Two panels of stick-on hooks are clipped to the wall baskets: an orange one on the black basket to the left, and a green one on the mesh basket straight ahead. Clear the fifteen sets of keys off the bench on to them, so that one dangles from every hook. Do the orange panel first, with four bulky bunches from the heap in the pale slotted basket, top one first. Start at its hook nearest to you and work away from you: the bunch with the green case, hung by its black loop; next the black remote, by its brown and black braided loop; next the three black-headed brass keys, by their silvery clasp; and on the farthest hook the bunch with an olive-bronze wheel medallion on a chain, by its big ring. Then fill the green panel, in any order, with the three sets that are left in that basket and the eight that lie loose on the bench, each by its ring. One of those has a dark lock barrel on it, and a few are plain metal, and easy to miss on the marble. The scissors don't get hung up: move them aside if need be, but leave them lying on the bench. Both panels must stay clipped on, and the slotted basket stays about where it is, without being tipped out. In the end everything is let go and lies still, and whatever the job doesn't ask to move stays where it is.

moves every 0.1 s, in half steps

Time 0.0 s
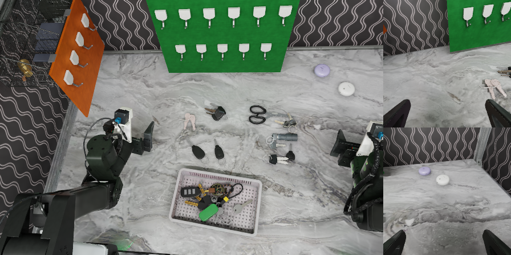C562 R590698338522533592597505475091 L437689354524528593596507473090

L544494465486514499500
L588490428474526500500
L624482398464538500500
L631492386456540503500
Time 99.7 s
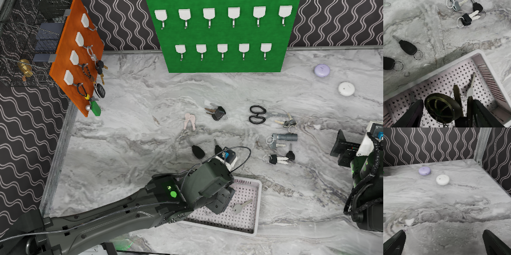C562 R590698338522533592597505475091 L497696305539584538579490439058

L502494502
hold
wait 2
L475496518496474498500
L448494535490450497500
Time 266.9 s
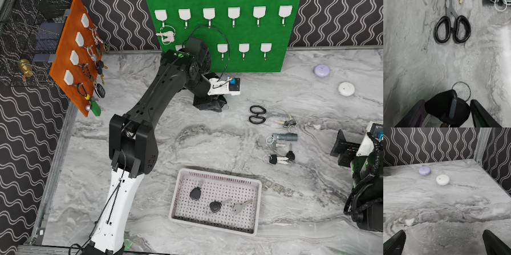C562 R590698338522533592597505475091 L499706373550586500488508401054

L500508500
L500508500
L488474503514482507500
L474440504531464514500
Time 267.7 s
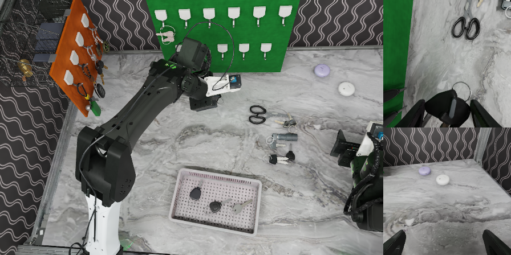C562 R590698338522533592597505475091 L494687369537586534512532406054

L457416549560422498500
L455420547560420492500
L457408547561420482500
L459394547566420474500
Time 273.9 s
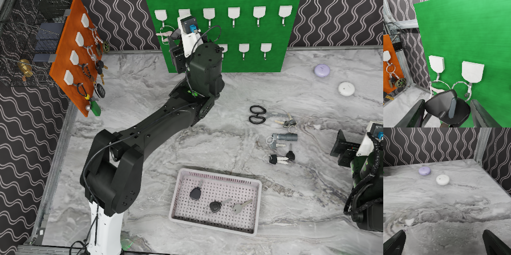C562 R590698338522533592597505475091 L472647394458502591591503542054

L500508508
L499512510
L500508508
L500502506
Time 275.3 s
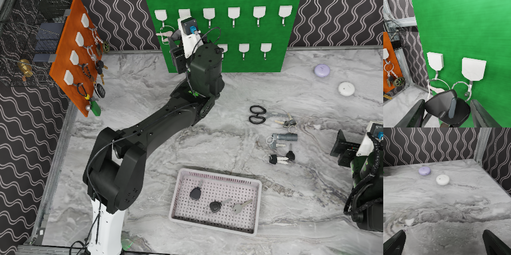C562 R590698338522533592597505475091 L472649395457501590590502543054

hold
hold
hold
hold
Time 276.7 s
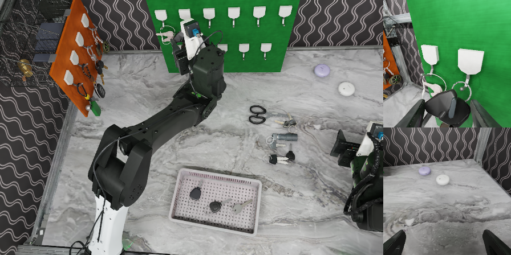C562 R590698338522533592597505475091 L473653397457501590590502543054

L501512510
L501510510
L499508508
L498504504
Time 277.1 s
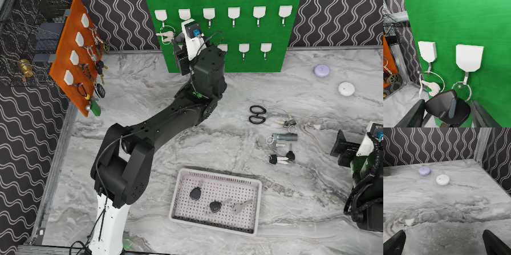C562 R590698338522533592597505475091 L473654397457501590590502543054

L496500502
L496500502
L498502502
L498500502
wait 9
L500504500500500500514
L500502500500500500514
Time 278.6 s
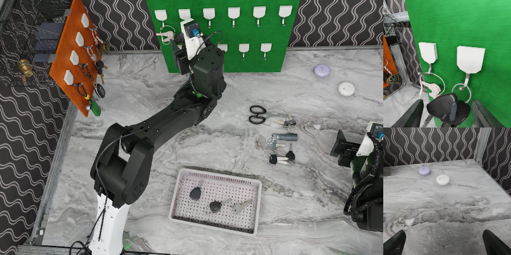C562 R590698338522533592597505475091 L473654398457501590590501543063

L500502500500500500509
hold
L500504500
L500504500
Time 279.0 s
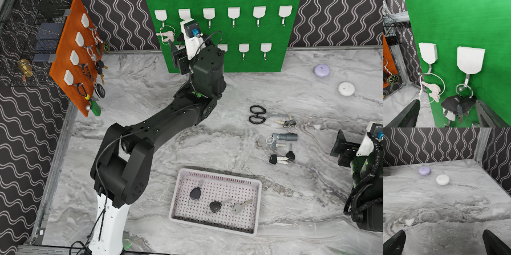C562 R590698338522533592597505475091 L473654398457501590590501543067

L500504500
L500504500
L500504500
L500504500
hold
R463494490489482487500 L504490474
R429490482476464473500 L511476447
R398484474468448462500 L511466423
R386492469461440456500 L506440403500500500500
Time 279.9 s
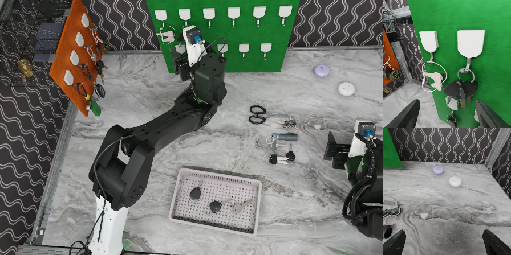C562 R580692336511535593599493491091 L474657393458503591591505542067

R388512467455438453500 L465428390498502498500
R391526461451438449500 L421440383494502500500
R393530457453436449500 L380468381486504503500
R393524453457434449500 L365490388480506505500
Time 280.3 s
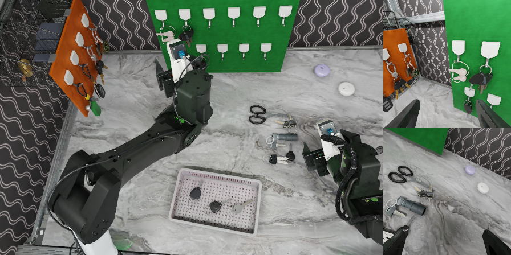C562 R562691333492550586592472525091 L463650375460506591592507540067

R397518452463432450500 L363508394476510503500
R397514452467430450500 L369520394474512502500
R399510454469428452500 L377532393472514496500
R399512454471428454500 L379542393470516494500
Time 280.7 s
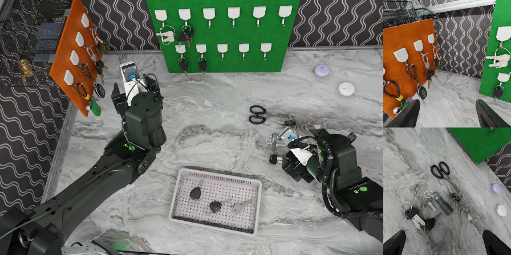C562 R544689329476563574569458559091 L439650359462516591593510537067

R401518452471426454500 L381552395469516490500
R403520448473424454500 L385562395467516488500
R403518448475422455491 L395570398467518484500
R403516448477422459491 L406578400467520482500
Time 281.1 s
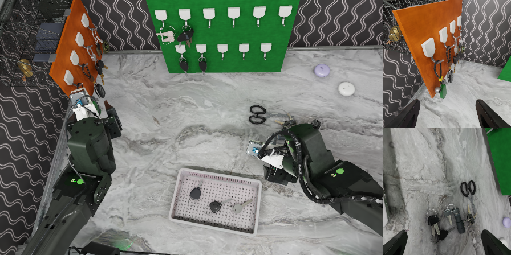C562 R527689325466575556533454582085 L415654343464528589593506535067

R405518448480420461470 L414584403469522480500
R404518446480420461475 L424586407471526478500
R406518444482418463472 L468568438477528483500
R406516442482416465485 L514548471483530489500
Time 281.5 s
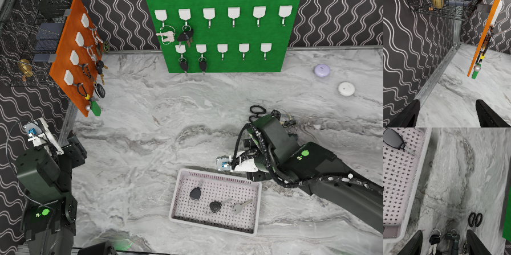C562 R511689321461583540496455589051 L395662329464539585592500539067

R410518441482416467492 L548530497490532495500
R412520439480414467500 L536520498494520498500
R416522437480414467500 L522514497496512500500
R418524433478412469500 L516512497498508502500
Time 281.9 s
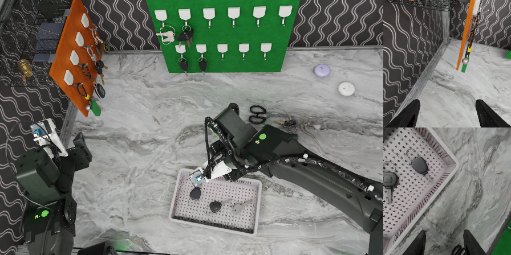C562 R490689317460590519451462578044 L400664329475542587596497528067

R424526431478412469500 L514510495498506502500
R427526428476412469500 L512508495498506504500
R450534431476426469500 L512510495498506504500
R470540434474438472500 L510510495498506504500
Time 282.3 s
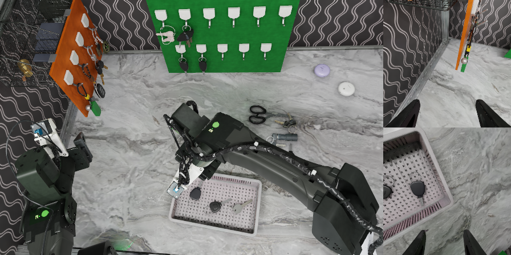C562 R473690314464593502422469554044 L400664329476542587596498528067

R504552438474458472500 L510510495498506502500
R523558448474474474500 L510510495
R531560454474486474500 L510510495
R528560460477490477500 L510508495
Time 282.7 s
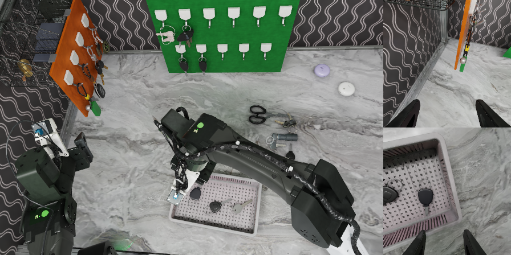C562 R473697311473596493414479546044 L401664329477543587596497527067

R524560462477494479500 L508508496
R524560464477494479500 L506508496
R522546465479496481500 L508508496
R522534467481496485500 L508508496
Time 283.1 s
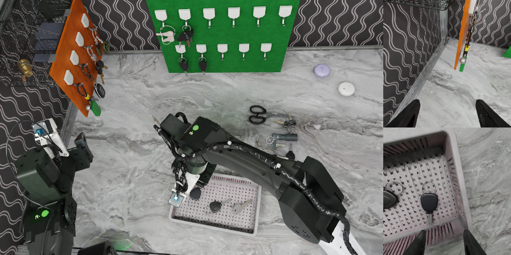C562 R473704310477597489412484546044 L401664329477543588596497527067

R518518469483496489500 L508506496
R516510471485496491500 L506508494
R518510471485496489500 L508506496
R518510471485496489500 L508508496
R518510471485496491500 L508508496
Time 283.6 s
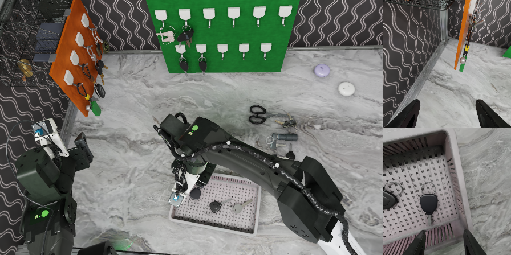C562 R473704310477597489412484546044 L401664329477543588596497527067

R520512469485496489500 L506506494
R520514469485496489500 L506506494
R520514469485496489500 L506508496
R520514469485496489500 L508508496
R520514469485496489500 L508508496
R520514469485496489500 L508506496
R520514471485496489500 L506508496
R518514471485498489500 L506506496
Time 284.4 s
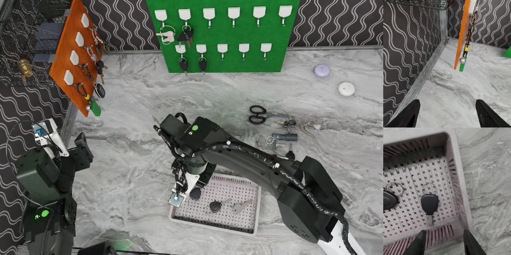C562 R473704310477597488412485545044 L401664329477543587596497527067

R518512473487498489500 L506506496
R516512473487498489500 L508506496
R516512475487498491500 L508506496
R516512475487498491500 L506506496
R516512475487498491500 L506506496
R516512475487498491500 L506506496
R516512475487498491500 L508506496
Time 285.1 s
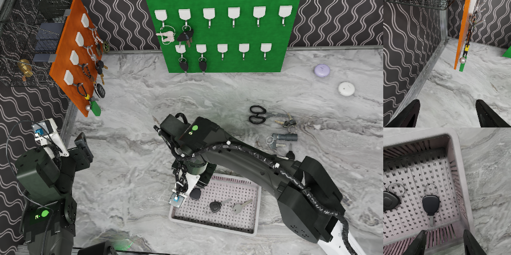C562 R474704309478597487412486545044 L401664329477543587596497527067

R516512475487498491500 L506506496
R515512479489498491500 L506506496
R511510483494498492500 L506506496
R505506490496498496500 L508506496
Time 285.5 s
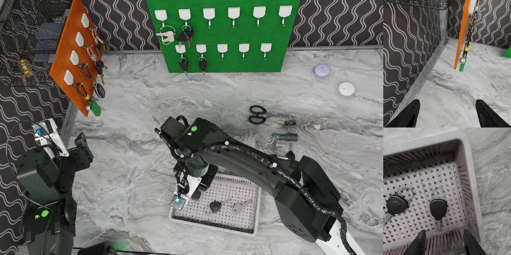C562 R475705307481597483411490545044 L401664329477543587596497527067

R502500494 L508506496
R502500496 L508506496
R502500496 L508506496
R502500496 L506506496
R502500496 L506506496
R502506496500500496500 L506506496
R500510494 L506506496
R500516492500500494500 L506506496
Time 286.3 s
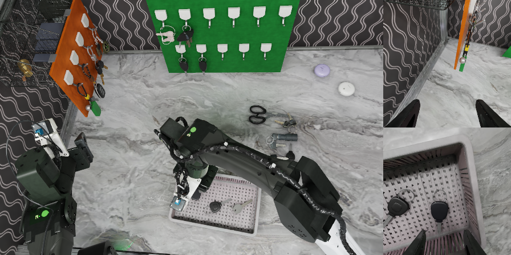C562 R475706306482597482411491545044 L401664329477543587596497527067

R500518492500500494500 L506506496
R502518496501500492500 L508506496
R502520498501502492500 L508506496
R502520498503502492500 L508506496
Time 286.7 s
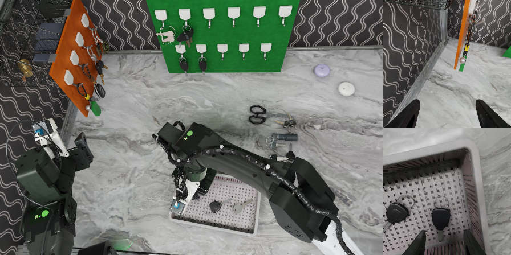C562 R474709304484597480410494544044 L401664329477543587596497527067

R502518500503504492500 L506506496
R502518500503504492500 L506506496
R502518502503504492500 L506508496
R502520504503504492500 L504510496
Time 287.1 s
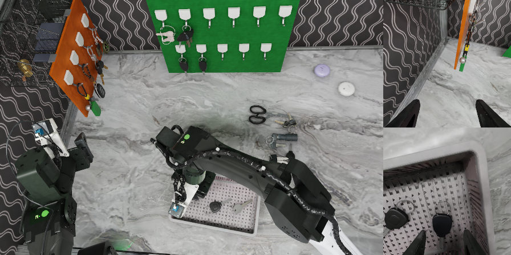C562 R474711303486597480410496544044 L401664329477543587596497526067

R502520504505504492500 L504510496
R502518504505504492500 L504510496
R500514504506504494500 L506508496
R502516506504502494500 L506508498
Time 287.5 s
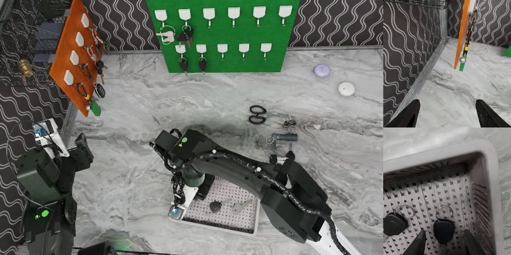C562 R474713302489597480410499544044 L401665329477543587596498526067

R504518506504502494500 L506508498
R504516508504502496500 L504510496
R504514508504502496500 L504508496
R504518508504502494500 L504508496
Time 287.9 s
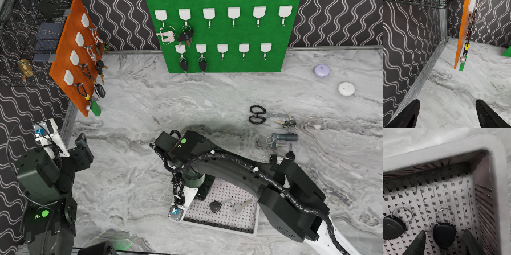C562 R474715302490597479410500544044 L401665329477543587596498526067

R506518506502502494500 L506508498
R506522506502502494500 L506508498
R506518506502502494500 L506508498
R506514506504502494500 L504506496
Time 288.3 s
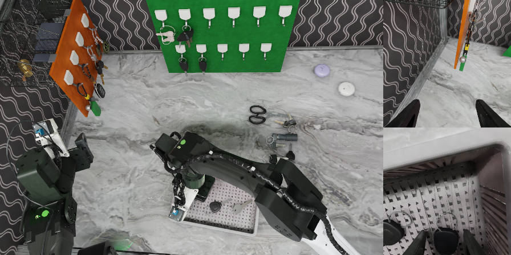C562 R475718302491597478410502544044 L401665329477543587596498526067

R504512506504502496500 L504506496
R504512508504502496500 L504508496
R506512508504502496500 L506508498
R504512506504502496500 L506508498
R504512506504502496500 L504508498
R504512508504502496500 L504508496
R504512506504502496500 L504506496
R504512506504502496500 L506506496
R504512508504502496500 L506508498
R504512506504502496500 L506508498
R504512506504502496500 L504508498
R506512506504502496500 L504506496
R504512506504502496500 L504508496
R506512506504502496500 L506506496
R506512508504502496500 L506508498
R506512508504502496500 L504508498
R504512506504502496500 L504508498
R506512506504502496500 L504506496
R504512508504502496500 L504506496
R504512506504502496500 L506506496
R506512506504502496500 L506508498
R504512506504502496500 L504508498
R504512508504502496500 L504508498
R506512508504502496500 L504506496
R506512508504502496500 L506506496
R506512506504502496495 L504506496
R504512506504502496495 L504508498
R506512506504502494494 L504508498
R508512505504502494494 L506508498
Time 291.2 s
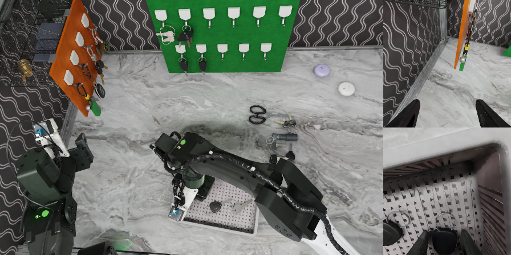C562 R475718302491597478410501544037 L401665329477543587596498526067

R508510505504502494494 L506506496
R508510503502502494494 L504506496
R510512503502502494494 L504508496
R510510503502502494494 L504508498
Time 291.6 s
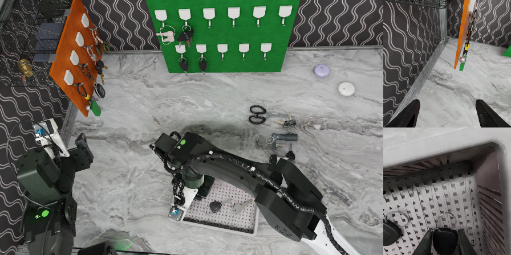C562 R474718302491597479410501544029 L401665329477543587596498526067

R510510503502502494494 L506508498
R510510503502502494495 L506508498
R510510503501502492495 L504506496
R510510503502502494507 L504506496
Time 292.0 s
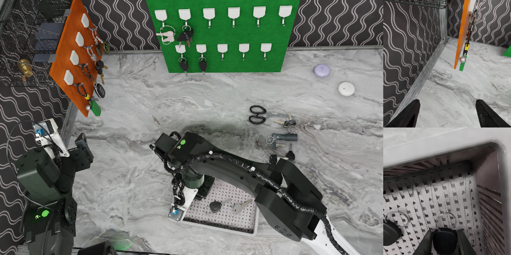C562 R474718302491597478410501544029 L401665329477543587596498526067

R510510503502502494500 L504508496
R510510503502502494500 L506508498
R510510503502502494500 L506508498
R510510503502502494500 L504508498
R510510503502502494500 L504506496
R510510503502502494500 L504506496
R510510503502502494500 L506506496
R510510503502502494500 L506508498
R508510501502502494500 L504508498
R508510501502502494500 L504508498
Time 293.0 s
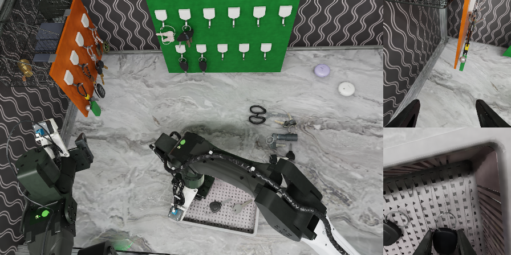C562 R474718302491597478410501544029 L401665329477543587596498526067

R508510501 L504506496
R508510501 L504506496
R508510501 L504506496
R508510501 L506508498
R508510501 L506508498
R508510501 L504508498
R508510501 L504506496
R508510501 L504506496
R508510501 L506506496
R508510501 L506508498
R508510501 L504508498
R508510501 L504508498
R508510501 L504506496
R508510501 L504506496
R506476506506500502500 L504506496
R504442508511500509500 L506508498
R503408510515500517500 L506508498
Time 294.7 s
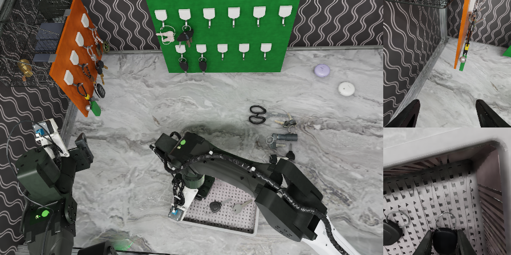C562 R475717302492598480411502545029 L401665329477543587596498526067

R501376510520502525500 L506508498
R491356523524510531500 L504506496
R488350533528518534500 L504506496
R495374554532538530500 L504508496
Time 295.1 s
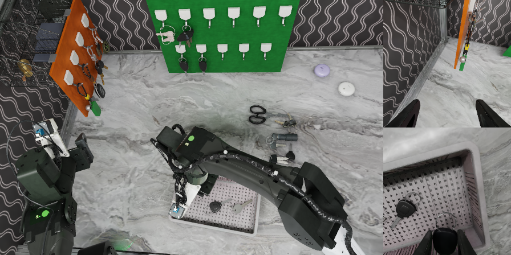C562 R476703304484598490413491548029 L401665329477543587596498526067

R506400570534556524500 L506508498
R513416585534572524500 L506508498
R514416595536580526500 L504508498
R510410598538582532500 L504508496
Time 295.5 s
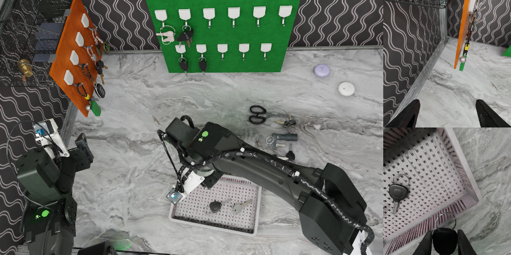C562 R481698314483598508432483572029 L401665329477543587596498526067

R506404598540582536500 L504506496
R506402598541582540500 L504506496
R508402600541582544500 L506508498
R510404600541580548500 L506508498
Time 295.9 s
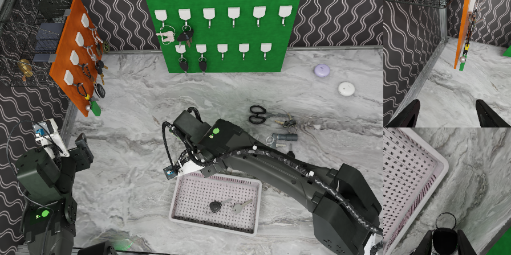C562 R485694325484594529466467588029 L401665329477543587596498526067

R510402600543580549500 L504508498
R508398600543580553500 L504508496
R506394600546578557500 L504506496
R508394600548578561500 L504506496
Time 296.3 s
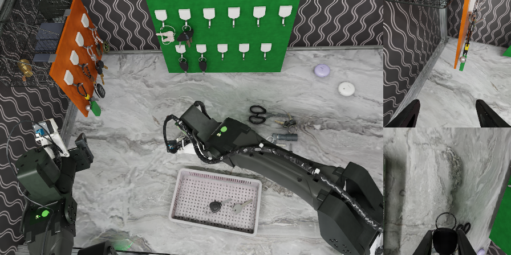C562 R489692336488587548504452588029 L401665329477543587596498526067

R510392600550576563500 L506508498
R510388600550576567500 L506508498
R510384600553574571500 L504508498
R512386599553572573500 L504506496
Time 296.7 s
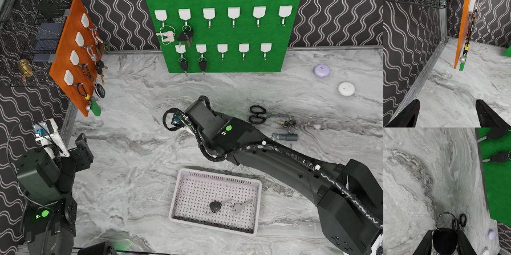C562 R492689346493577563538444574029 L401665329477543587596498526067

R514390599555572573500 L504506496
R514394597555570575500 L504506496
R516402595555568575500 L506508498
R516416595555566575500 L506508498
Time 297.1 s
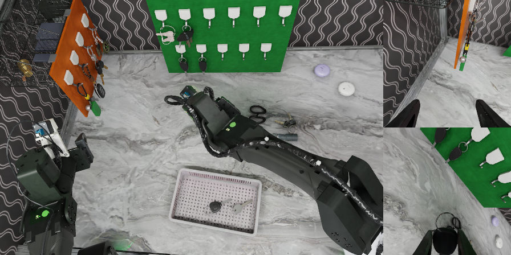C562 R496682358500561579575448541029 L401665329477543587596498526067

R518426593553566573500 L504508498
R520426593553562573500 L504508496
R518416595555558573500 L504506496
R514408601554548567500 L504506496
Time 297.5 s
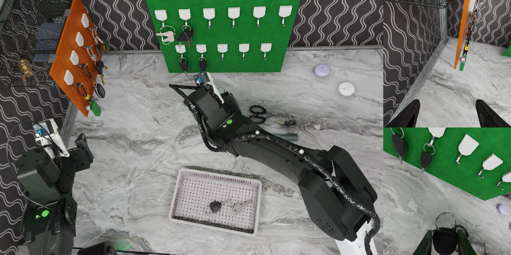C562 R499685369512551585592462510029 L401665329477543587596498526067

R511408606550538557500 L506508498
R507422606541524544500 L506508498
R504436602532514532500 L506508498
R501442582528508524500 L504506496
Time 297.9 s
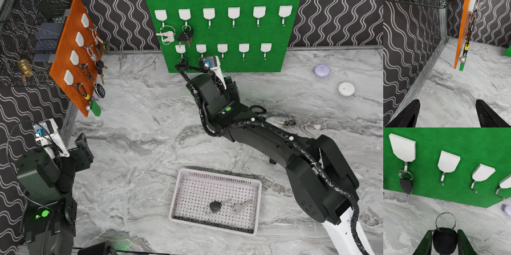C562 R501685381517544588596473495029 L401665329477543587596498526067

R496442564525504522500 L504506496
R491438549523500521500 L504506496
R487434545523498521500 L504508498
R484430539523498521500 L504508498
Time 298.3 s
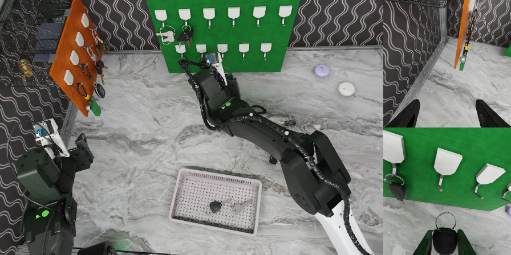C562 R503689387519544588596474492029 L401665329477543587596498526067

R488426535523498521500 L504508498
R490426529523498519500 L504506498
R488424527523498519500 L504506498
R488424525523498519500 L504506498
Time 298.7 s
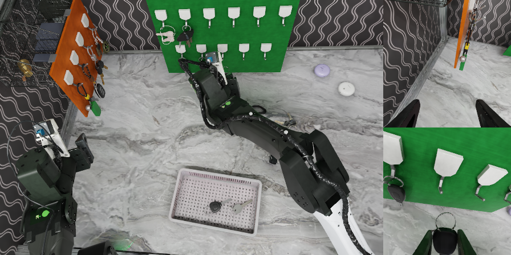C562 R503689388519544588596474492029 L401665329477543587597498526067

R488424525523498519500 L504506498
R488424525523498519500 L504504498
R488424525523498519500 L504502498
R488424525523498519500 L504502498
R490424525523498519500 L504502498
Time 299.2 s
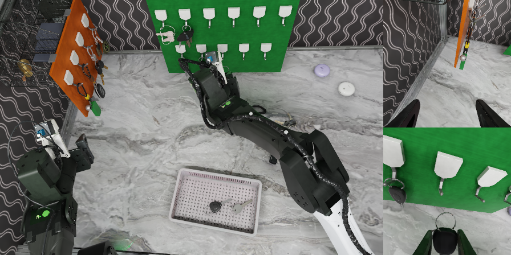C562 R502688388518543589597476492029 L401666329477544587597498526067

R489428523521498517500 L504502500
R493438518517498513500 L504502500
R493446514515498511500
R495450512515498511500
